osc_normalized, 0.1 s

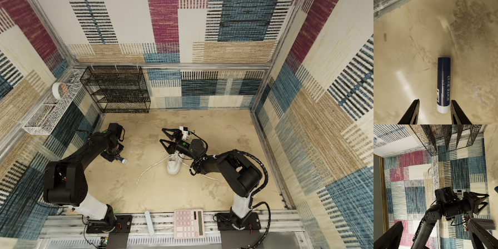R 337 48 244, 46 87 19, -6 25 -97, 85. L 320 348 90, 16 35 -92, 88 -47 -2, 41. Camera -113 -64 884, 63 -1 -78, -2 -100 -1

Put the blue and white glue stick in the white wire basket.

[0.000, 0.000, 0.000, 0.000, 0.000, 0.000, -0.82, 0.031, 0.024, -0.066, -0.001, -0.007, 0.006, -0.28]
